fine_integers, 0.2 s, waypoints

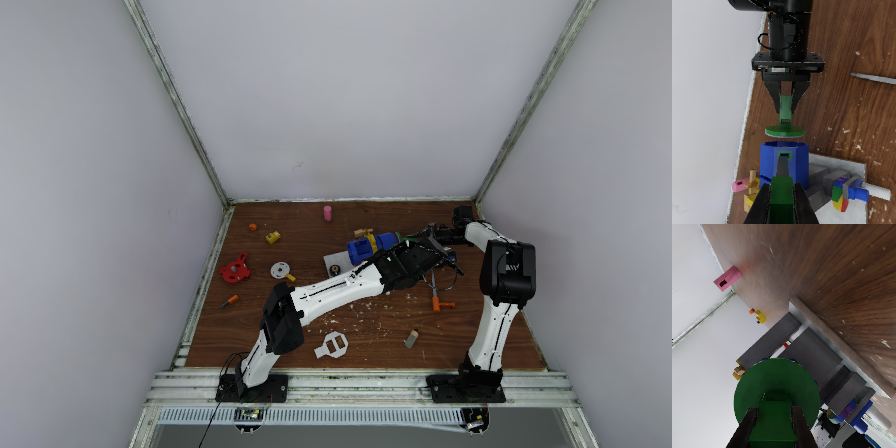R 452 -211 115, 22 87 -44, -69 -18 -70, 22. L 309 -162 245, 72 -33 -61, -68 -19 -71, 16. Camera -130 49 910, 64 2 -77, 0 -100 -2
45205,-21053,11504,-18218,9021,2683,2222,30854,-16210,24536,-18668,17837,-12113,1577

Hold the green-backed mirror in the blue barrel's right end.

44944,-20318,11555,-18254,8950,2709,820,30838,-16220,24048,-18673,17892,-11915,0
